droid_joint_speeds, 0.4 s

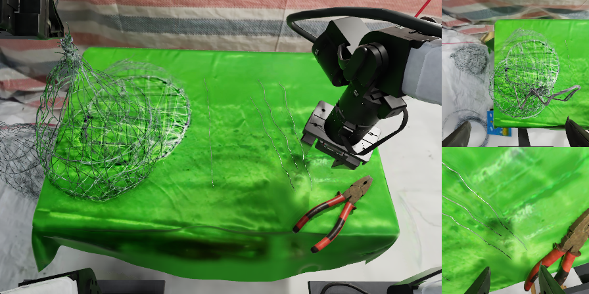R joints 20 88 61 -61 0 51, 247 -139 76, 3 2 -100, -51 -86 -3, 45. L joints 13 78 99 -84 7 11, 280 274 302, 48 -2 -88, 0 -100 2, 92. Camera 0 52 545, 48 -3 -87, 0 -100 3

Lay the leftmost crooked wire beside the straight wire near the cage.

[0.11, 0.26, 0.25, -0.05, -0.01, -0.63, 0.60, 0.00, 0.00, 0.00, 0.00, 0.00, 0.00, 0.00]
